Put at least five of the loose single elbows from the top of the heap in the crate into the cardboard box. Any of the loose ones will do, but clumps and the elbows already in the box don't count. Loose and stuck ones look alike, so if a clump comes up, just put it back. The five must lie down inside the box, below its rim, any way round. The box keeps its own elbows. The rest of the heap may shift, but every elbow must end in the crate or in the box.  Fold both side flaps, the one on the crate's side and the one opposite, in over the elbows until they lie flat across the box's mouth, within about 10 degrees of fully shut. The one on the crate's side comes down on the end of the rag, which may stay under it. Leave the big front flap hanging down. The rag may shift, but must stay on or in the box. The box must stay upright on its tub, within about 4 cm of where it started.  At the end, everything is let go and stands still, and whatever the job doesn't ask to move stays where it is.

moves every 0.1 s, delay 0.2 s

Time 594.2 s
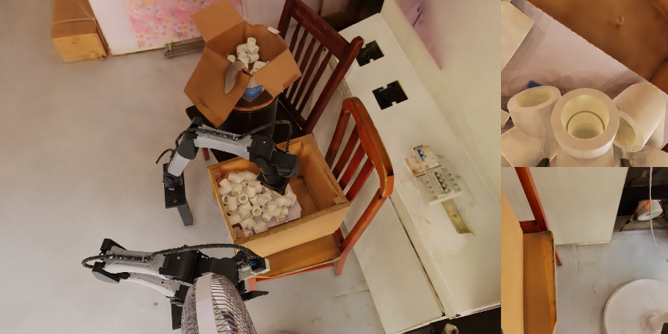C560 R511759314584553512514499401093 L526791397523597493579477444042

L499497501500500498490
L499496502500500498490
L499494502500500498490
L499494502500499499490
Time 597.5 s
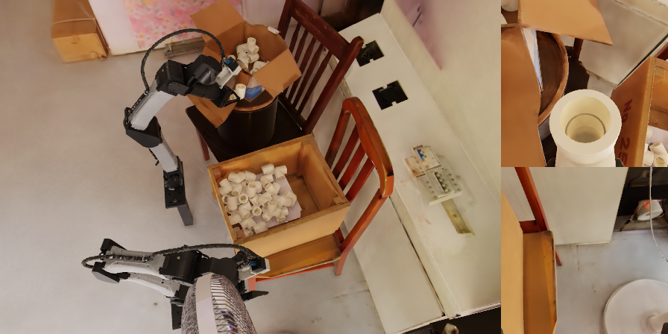C560 R511759314584553512514499401093 L488726452565567537560485421032

L482451563526490489500
L495461568521487491500
L503468570516487493500
L508477561512490494500
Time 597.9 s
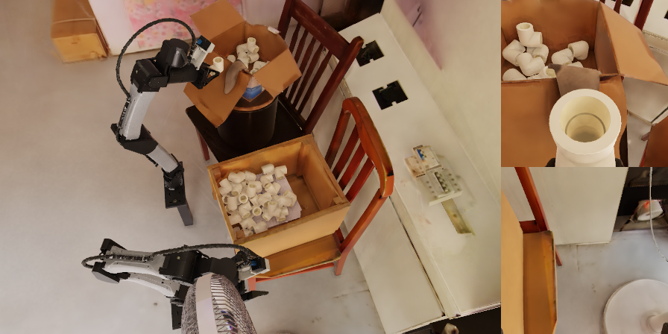C560 R511759314584553512514499401093 L470712471564548560570497429032

L508483553509492495500
L508486536507496496500
L507486524506498496500
L508488517506500497500
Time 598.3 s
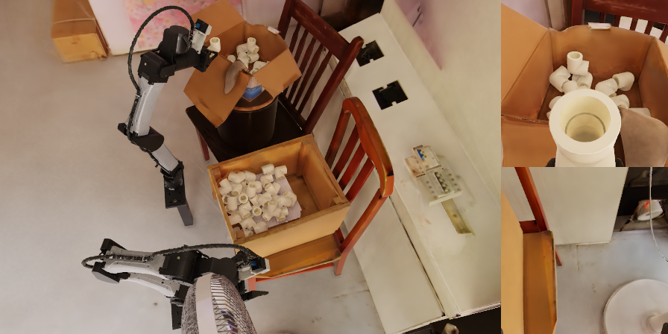C560 R511759314584553512514499401093 L468709488554542573580500440032

L508488513506501497500
L508488512505501497500
L508489511505502497500
L508490511505502497500
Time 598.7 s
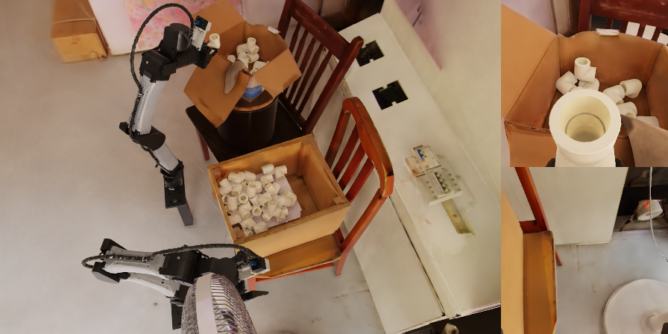C560 R511759314584553512514499401093 L468708491553541574581500442032

L508491510505502497500
L509492509504502498500
L507495507502501499500
L504496504
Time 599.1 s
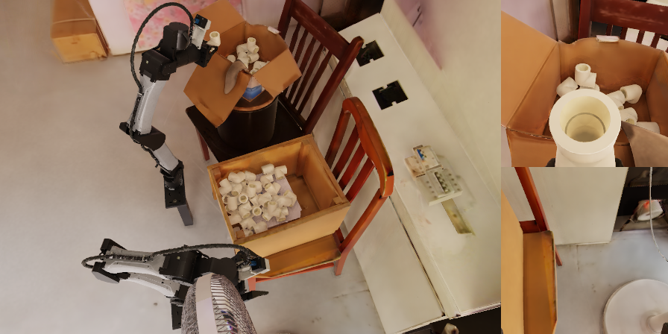C560 R511759314584553512514499401093 L468707492554539575581500441032

L501496501
L498496498
L498497497
L498499498
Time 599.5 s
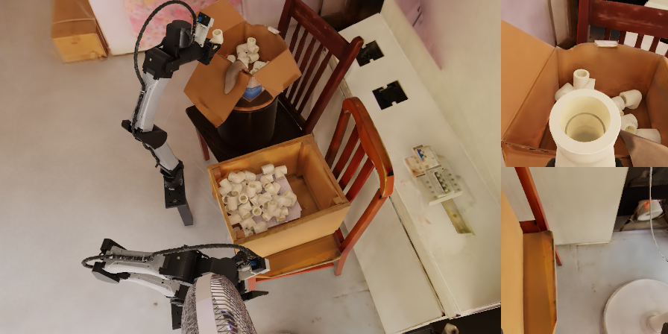C560 R511759314584553512514499401093 L470706494555538575580501440032

L498499498
L498499498
L498499498
L498499498
L499500498
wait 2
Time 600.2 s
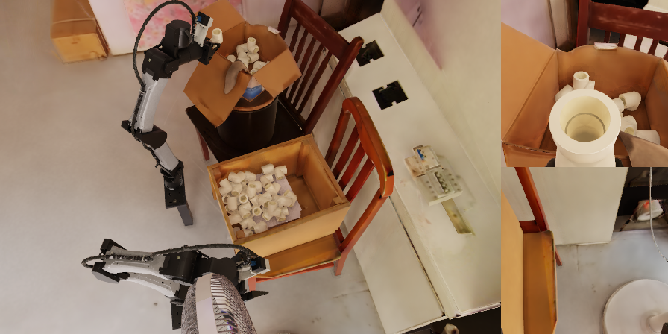C560 R511759314584553512514499401093 L470705494555537575580500440032

L500502500
L501503501
L501502500
L501503501
L501502500
L503499507501499500500
L505496513503497499500
L511493526505495498500
L516489537507493497500
L522488550508490495500
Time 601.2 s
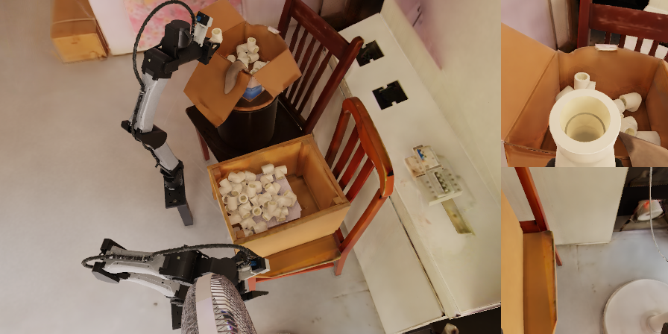C560 R511759314584553512514499401093 L470705495555536576581501441032

L526485558510489494500
L529486562511487493500
L531486564512486491500
L531495561510487492500
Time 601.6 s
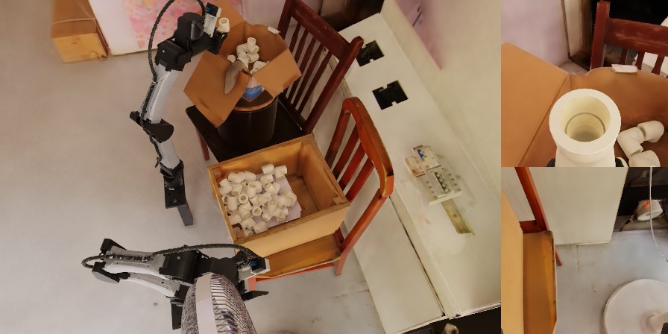C560 R511759314584553512514499401093 L477705510548531582585503448032

L530502558507487493500
L525514547502490495500
L522523536498492497500
L515533524493495500500
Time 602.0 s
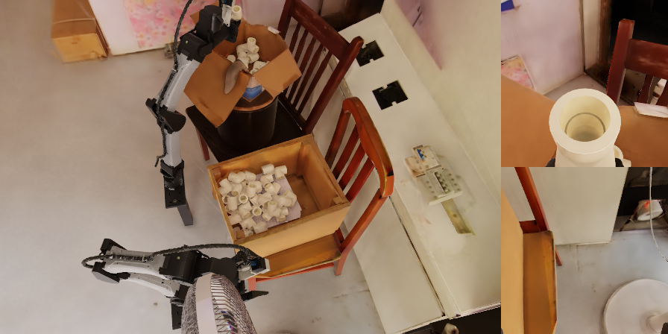C560 R511759314584553512514499401093 L487708529540526588591504458032

L513539517490496502500
L510545511487497503500
L508552507484498505500
L506551504484498506500
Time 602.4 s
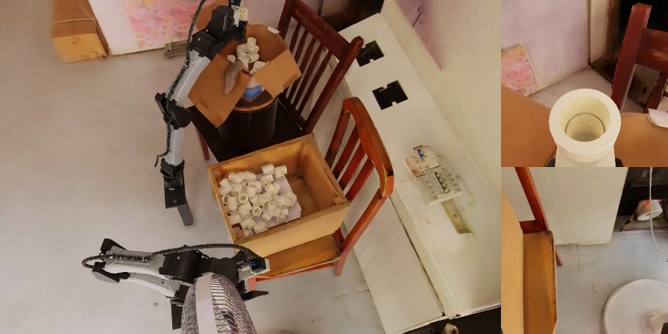C560 R511759314584553512514499401093 L491716536536530588592502462032

L505549504485499506500
L505540503488499505500
L504531503491499503500
L504522502494500502500
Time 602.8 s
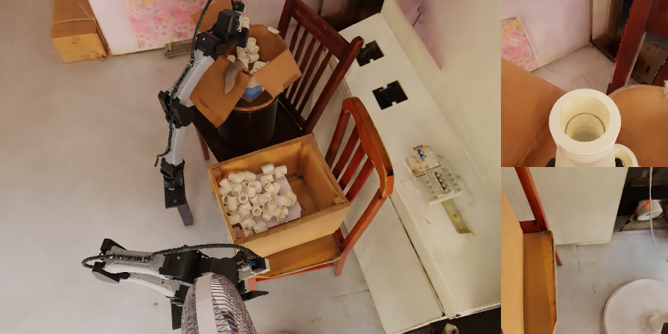C560 R511759314584553512514499401093 L492728537532544584593502463032

L504517503495500501500
L504514502496500501516
L504511502497500501516
L504510502497500500510
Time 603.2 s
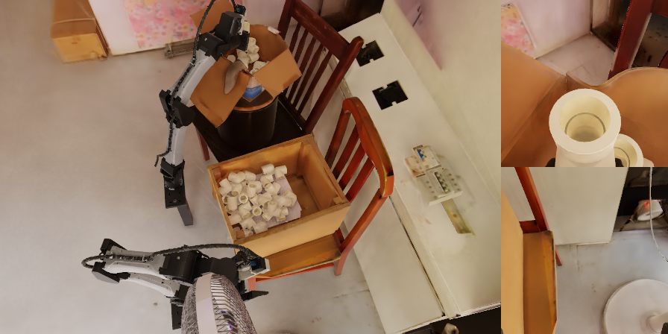C560 R511759314584553512514499401093 L493732537531547582593502463032

L504510502
L504509502
L503507501
L501503500
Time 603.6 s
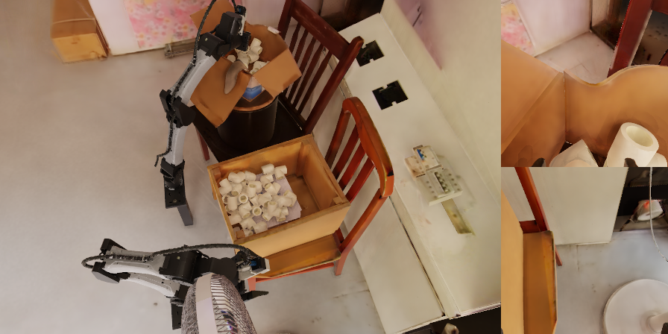C560 R511759314584553512514499401093 L493733538531549581593501463048

hold
L499498499
L499498499
L499498500
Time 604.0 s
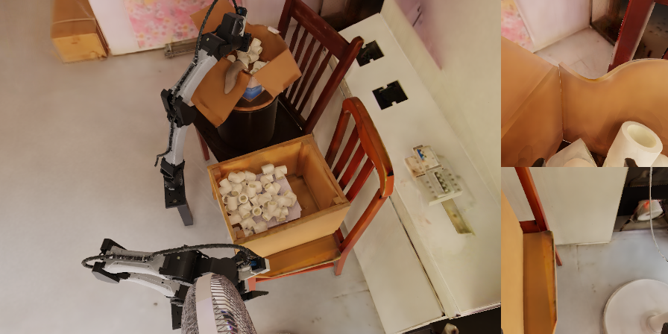C560 R511759314584553512514499401093 L494735538531550581593501464048

L499498499
L500498499
L500498499
L499498500
L499498500
L499498500
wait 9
L500493500503500500500
L501486501505500499500
L500471501511500497500
L499456502516500495500
L497445498519501494500
L495434493522501493500
L493432478520503493500
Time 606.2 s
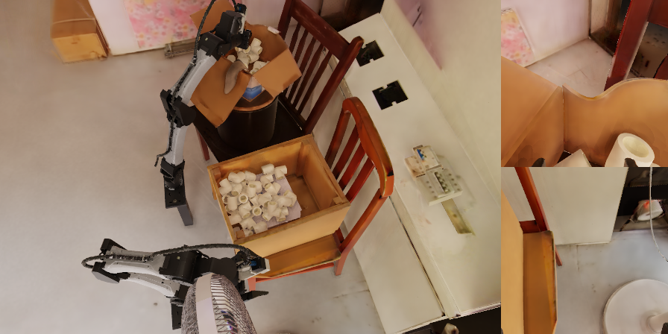C560 R511759314584553512514499401093 L494731539533545583593501463048

L492434465517506494500
L491450443509511498500
L491466428503515502500
L488485417496519506500
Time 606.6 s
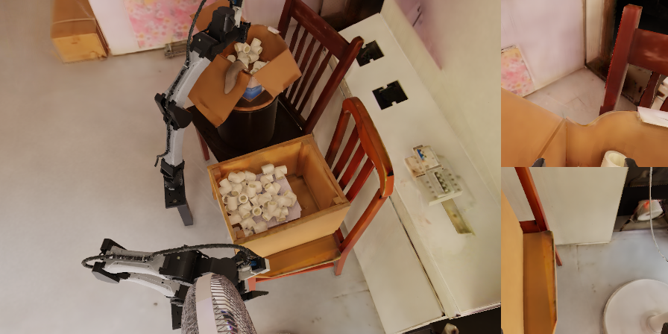C560 R511759314584553512514499401093 L492713532539528588591501459048

L487502414492520509500
L483516417489520511500
L482525418488521513500
L479531420488522514500
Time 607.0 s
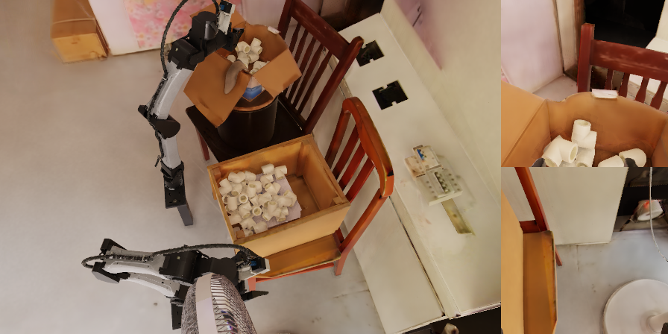C560 R511759314584553512514499401093 L487701505554526580583502444048

L476533420488522514500
L484541422489526517500
L493546423490530519500
L511555432492534523500
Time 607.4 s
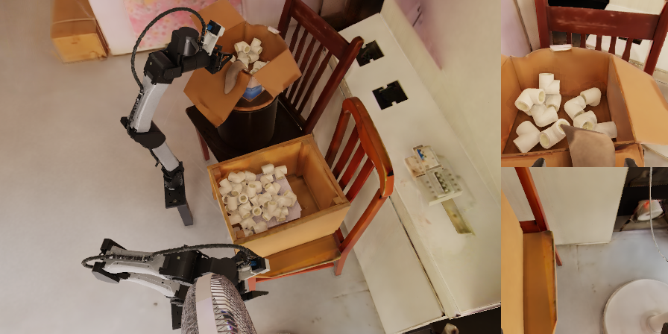C560 R511759314584553512514499401093 L479704478567537564568502427048

L525559439494536525500
L539561446497537526506
L545561448499538526506
L544560446501538525505
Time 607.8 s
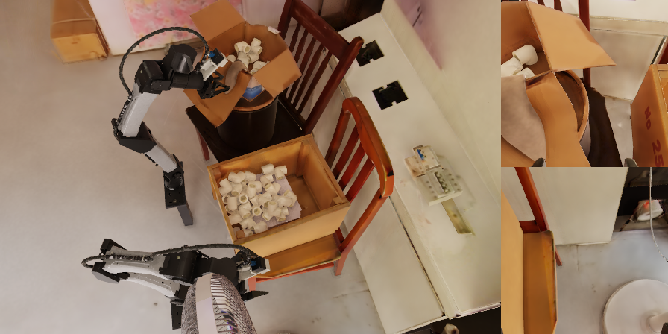C560 R511759314584553512514499401093 L481717455577554535537506408049

L540560443502538524500
L531560439502538523500
L526559437503539522500
L522561438503539522500
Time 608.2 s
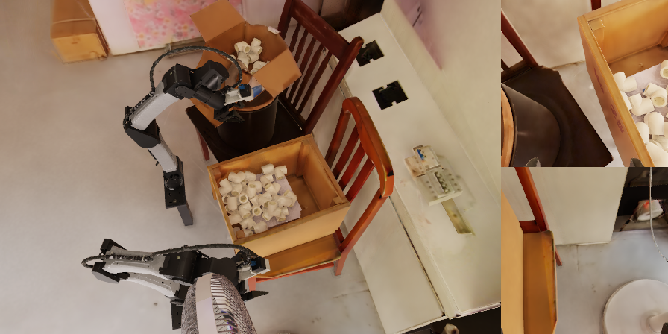C560 R511759314584553512514499401093 L495735436568573504496510401054

L521563438503540523500
L520567442503540524500
L519569443502540524500
L515565450501536522500
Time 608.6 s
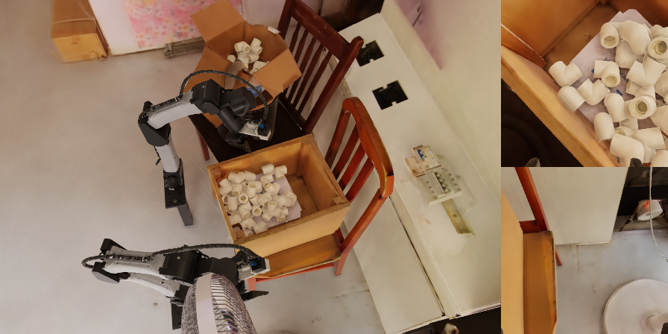C560 R511759314584553512514499401093 L503752417548586483455507411054

L512557455499532519500
L506543467498525515500
L502532474498519512500
L497522483498513509500
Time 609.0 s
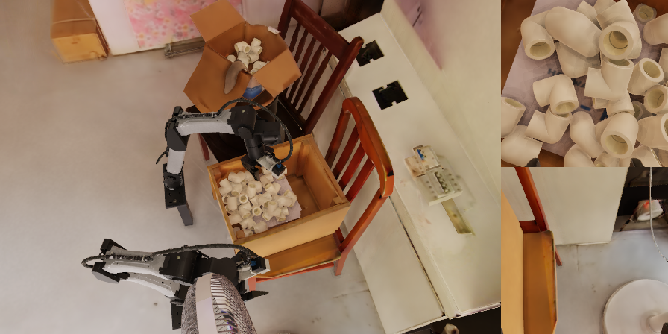C560 R511759314584553512514499401093 L511772402520594473427496432054

L495515488498509507500
L493511492499505506500
L493509495499503506500
L493509495499503506500
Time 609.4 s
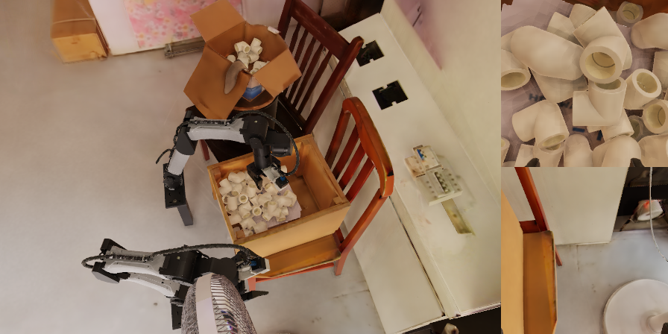C560 R511759314584553512514499401093 L513778397512595470420492441054

L494509496499502506500
L494509496499502506500
L494509496499502506500
L494507497499502505500
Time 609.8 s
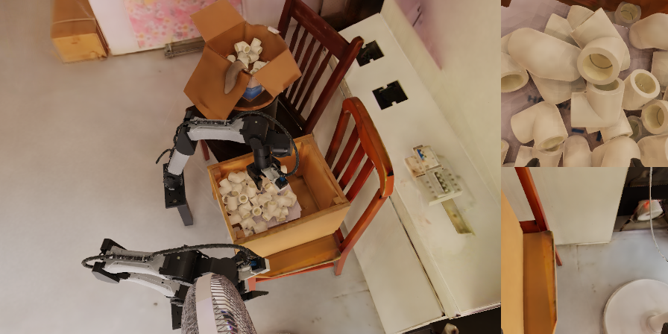C560 R511759314584553512514499401093 L513778397512595470419491442054

L495504498499501503500
L497501499
L498501500
L498501500
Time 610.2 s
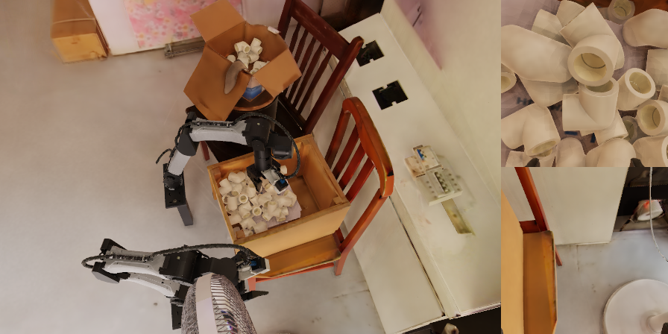C560 R511759314584553512514499401093 L512780396508595469419488443054

hold
hold
hold
hold
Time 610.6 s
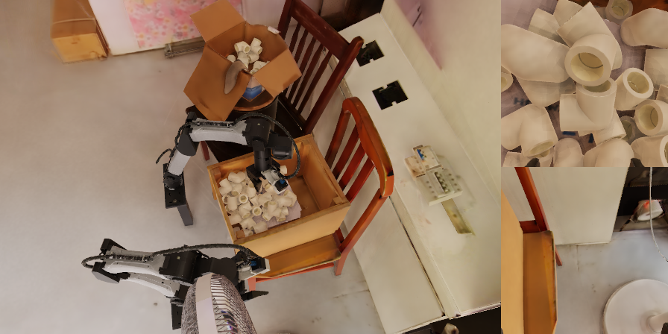C560 R511759314584553512514499401093 L511780396507595469419487443054

hold
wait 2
L504503497500500498505
L507507494500500497505
L509513490500499497500
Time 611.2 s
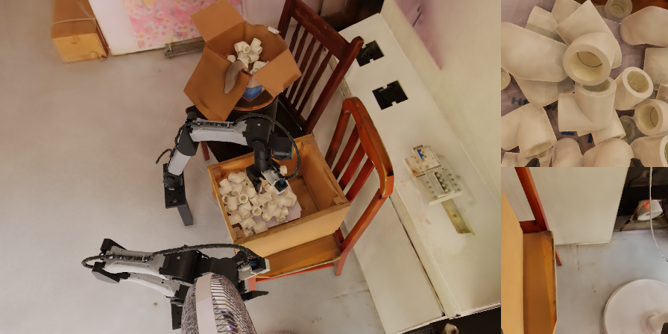C560 R511759314584553512514499401093 L511780396506595469419486443055

L510516488500499496500
L510516489500498496500
L510514491500498495500
L510511494500498495500
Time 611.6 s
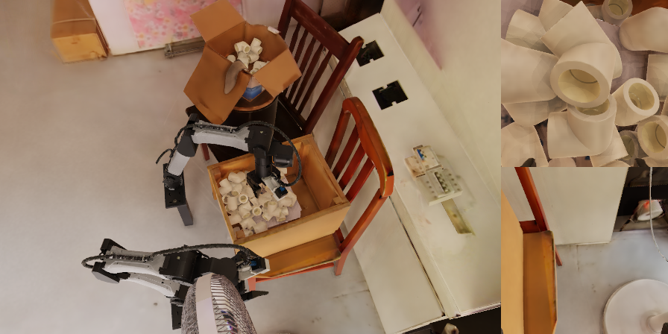C560 R511759314584553512514499401093 L511787392503595469418485445059

L509510495500498495500
L507507497500498495500
L506505497500498496500
L506499499500498496500
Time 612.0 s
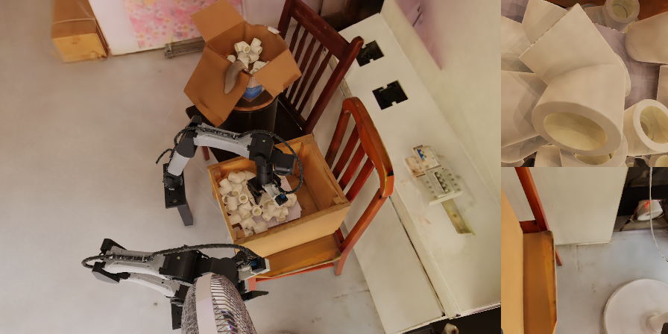C560 R511759314584553512514499401093 L511794390503595469418484445059

L505498499500498497500
L504498499500498497495
L505498499500498497495
L505497499500498497490
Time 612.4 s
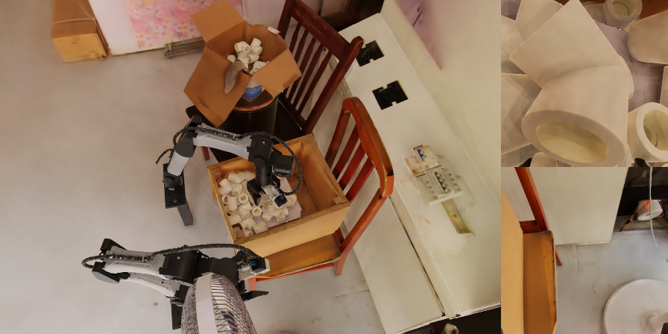C560 R511759314584553512514499401093 L511795390503595469418484445058

L505496500500498497490
L504497500500499497490
L503497501501499498490
L502497501501499498495
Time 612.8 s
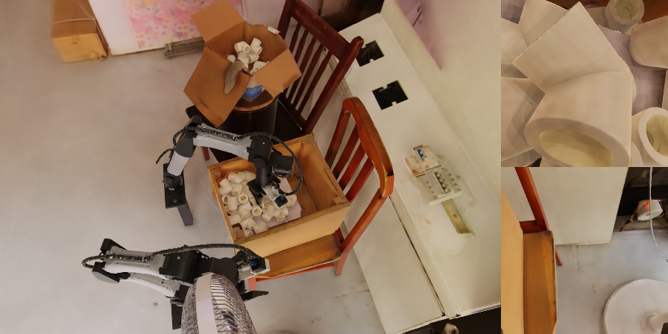C560 R511759314584553512514499401093 L512795389504595469418485444048

L502497501501499498495
L502497501500499498495
L501498501500500499505
hold
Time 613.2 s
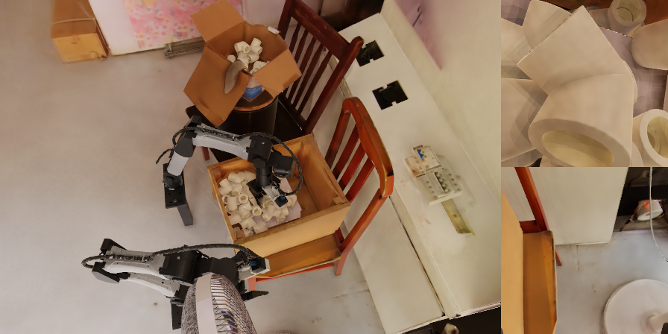C560 R511759314584553512514499401093 L512795389505595469419486444048

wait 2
L496496503501500502500
L493491505501501503500
L492481508501500503500
L493472510
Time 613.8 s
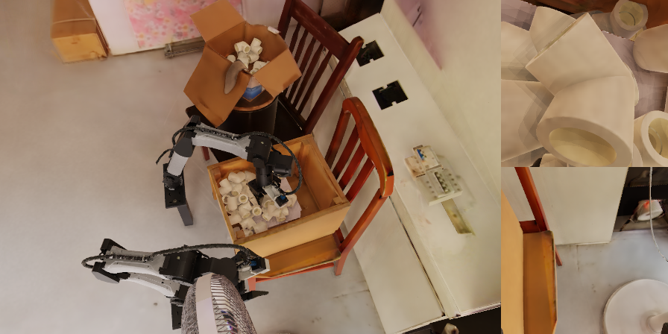C560 R511759314584553512514499401093 L512794389506595469419487443048

L495467515501497501500
L496467520501494500500
L493463529502486496500
L491457536502479492500
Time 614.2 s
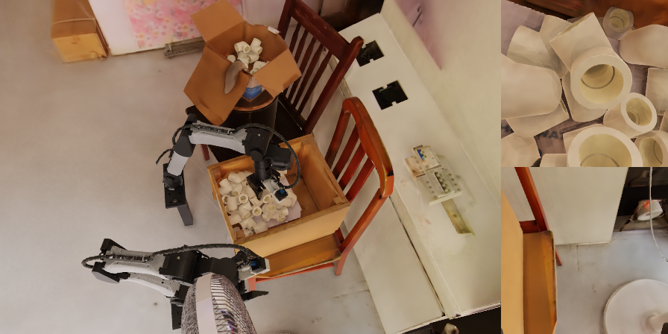C560 R511759314584553512514499401093 L512784391509595469419489442048

L484444544501472487500
L480437549500467484500
L478441554499465484500
L480447556498464484500
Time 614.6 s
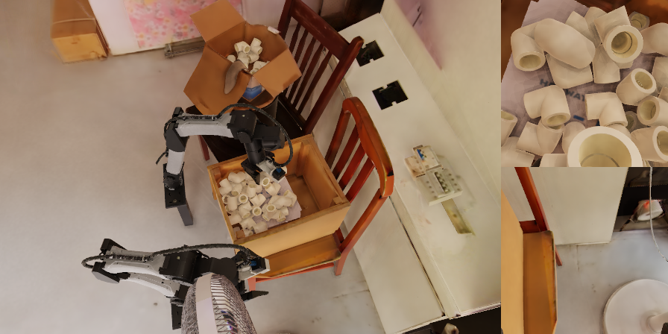C560 R511759314584553512514499401093 L509769401526593473431499428048

L482454559497463485500
L484457561496463485500
L485457563497464484500
L485455564497464483500
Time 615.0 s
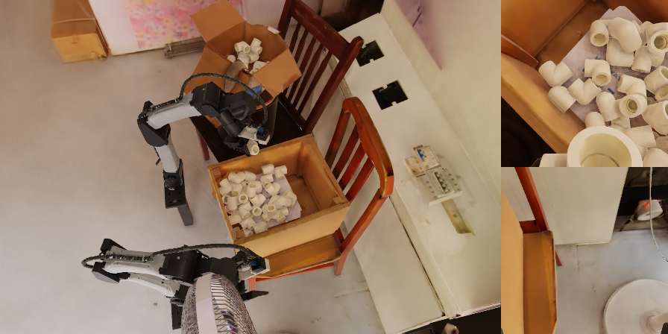C560 R511759314584553512514499401093 L500749418552584485462508408048

L482451563498464481500
L477450561498465480500
L470449558499465479500
L466448556500465478500
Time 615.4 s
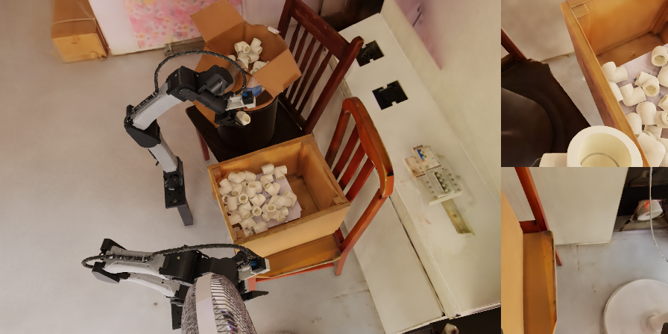C560 R511759314584553512514499401093 L493735438568573506500508400048

L467448557502465477500
L469449560504464477500
L476452568506465478500
L483454575508466480500
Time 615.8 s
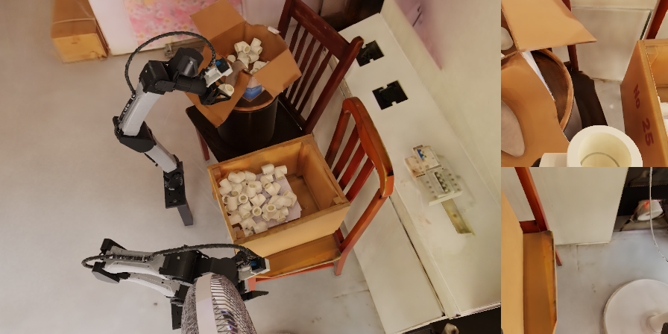C560 R511759314584553512514499401093 L479720455574558534538505408048

L490463576509471485500
L496470575509476488500
L500480564507482492500
L501485554506486494500
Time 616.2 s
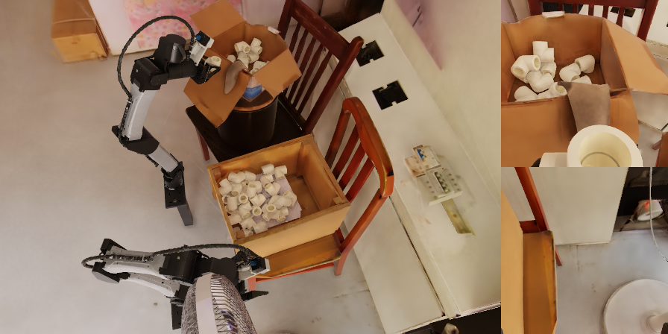C560 R511759314584553512514499401093 L471709476565544562569501427048

L501486537506491495500
L500486527506493495500
L501487518505495496500
L502490515504496497500
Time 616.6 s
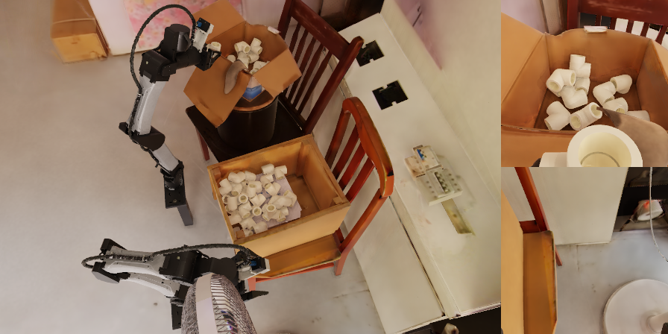C560 R511759314584553512514499401093 L470708489557541571578501437048

L502492514503497497500
L503492513503498497500
L503492513503498498500
L504492512503498498500
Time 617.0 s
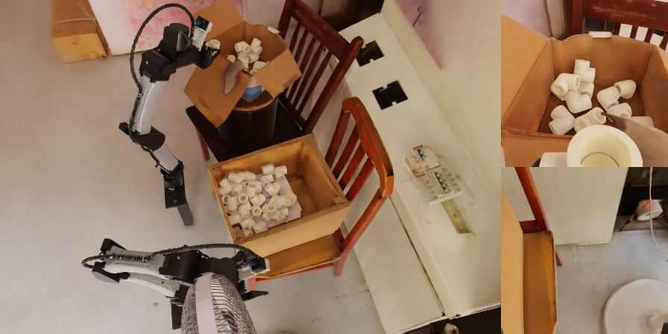C560 R511759314584553512514499401093 L469707490556540572579500439048

L504493510503499498500
L502495507502499498500
L500496503
hold
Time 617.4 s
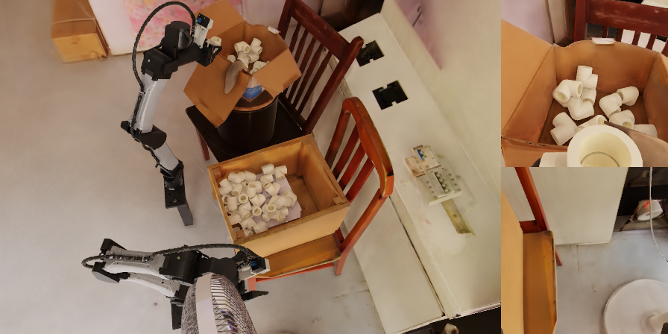C560 R511759314584553512514499401093 L470706493556538574580500440048

hold
hold
hold
hold
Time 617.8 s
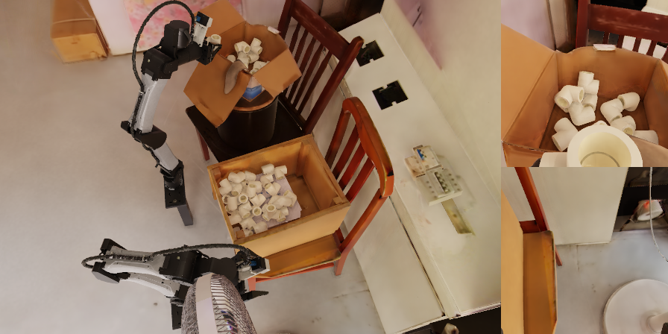C560 R511759314584553512514499401093 L470705494556536575580500440048

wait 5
L502499506501498500500
L505495513503497499500
L511492525505495498500
L516488534507494497500
L522485545509492496500
L525481551511490494500
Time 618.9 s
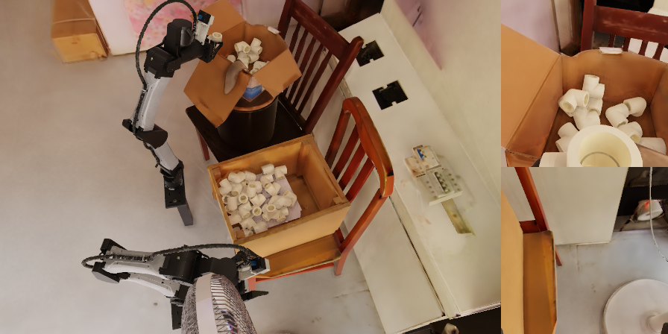C560 R511759314584553512514499401093 L471705497554536576582501442048

L529481555512489493500
L532483557512488492500
L533492555510489493500
L533499552508489493500
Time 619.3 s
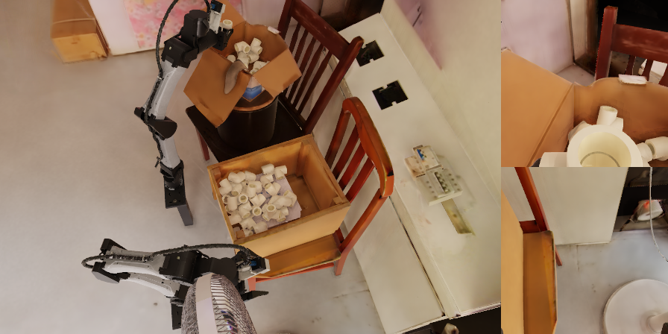C560 R511759314584553512514499401093 L480705516546530584587503451048

L527512541503492496500
L523519531499494498500
L516527519494496500500
L514532512491498502500
